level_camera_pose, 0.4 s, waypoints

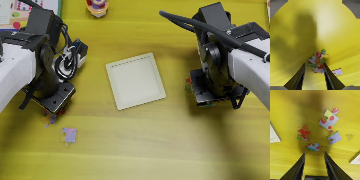R 145 819 248, 1 100 -1, 98 -1 19, 46. L -185 838 251, 0 100 -2, 81 -1 -59, 45. Camera 853, -1 95 31, 100 2 0
R536705312501600499598499519046 L454709313500600498581499441045

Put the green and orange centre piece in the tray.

L454710313500600498581499442024
